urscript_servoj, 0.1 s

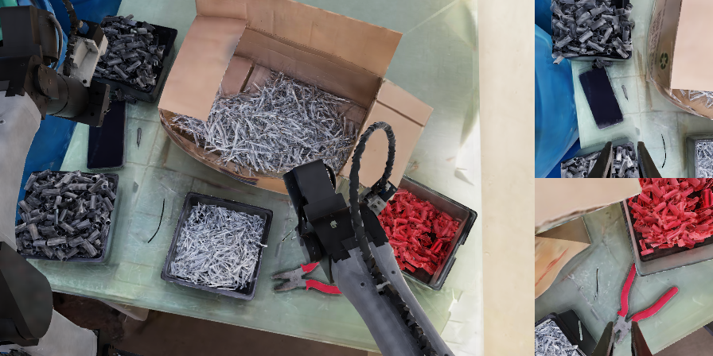R joints 34 90 68 -56 16 66, 288 -88 132, 33 -11 -94, -53 -84 -8, 17. L joints 19 97 89 -57 10 19, 394 337 203, 45 -2 -89, -3 -100 0, 24. Camera 51 -32 896, 37 9 -92, 24 -97 0
servoj([0.6018, 1.5668, 1.1851, -0.9774, 0.2830, 1.1538]) # right
rq_move(209) # right
servoj([0.3289, 1.6979, 1.5602, -0.9905, 0.1663, 0.3272]) # left
rq_move(190) # left

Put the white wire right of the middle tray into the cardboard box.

servoj([0.6502, 1.6712, 1.1940, -0.9193, 0.3135, 1.3380]) # right
rq_move(208) # right
